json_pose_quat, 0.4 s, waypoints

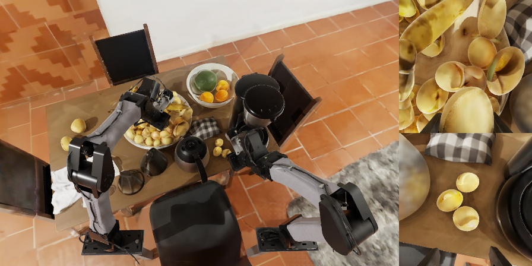R 299 -137 79, 51 31 -80, 51 -86 -1, 53. L 433 147 120, 30 -23 -93, -55 -83 2, 48. Camera -103 4 934, 51 -1 -86, -2 -100 0
{"right": {"position": [0.299, -0.137, 0.079], "rotation": [0.087, -0.917, -0.248, -0.300], "gripper": 0.053}, "left": {"position": [0.433, 0.147, 0.120], "rotation": [0.066, 0.940, -0.281, 0.181], "gripper": 0.048}}

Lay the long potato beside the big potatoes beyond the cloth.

{"right": {"position": [0.291, -0.131, 0.134], "rotation": [0.090, -0.910, -0.243, -0.324]}, "left": {"position": [0.411, 0.203, 0.138], "rotation": [0.048, 0.954, -0.210, 0.210], "gripper": 0.004}}
